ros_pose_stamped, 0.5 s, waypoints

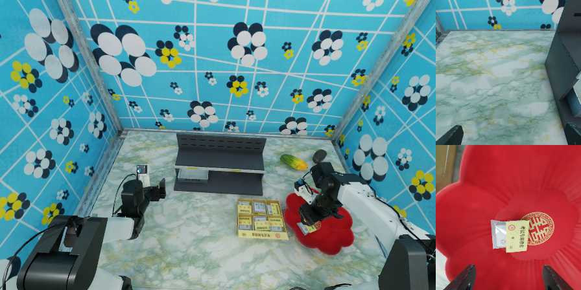R 262 -300 85, 3 -5 -100, 42 -91 6, 62. L 388 304 82, 92 2 -40, 3 -100 1, 93. Camera -51 45 797, 67 0 -74, 3 -100 3
right_pose: {position: {x: 0.2618, y: -0.3001, z: 0.0848}, orientation: {x: 0.976, y: 0.214, z: 0.012, w: 0.026}}
right_gripper: {position: 0.0617}
left_pose: {position: {x: 0.3884, y: 0.3043, z: 0.0822}, orientation: {x: -0.837, y: -0.015, z: -0.547, w: 0.003}}
left_gripper: {position: 0.0928}

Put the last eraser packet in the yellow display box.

right_pose: {position: {x: 0.2603, y: -0.3048, z: 0.0754}, orientation: {x: 0.978, y: 0.204, z: 0.004, w: 0.036}}
right_gripper: {position: 0.0620}
left_pose: {position: {x: 0.3884, y: 0.3043, z: 0.0822}, orientation: {x: -0.837, y: -0.014, z: -0.547, w: 0.003}}
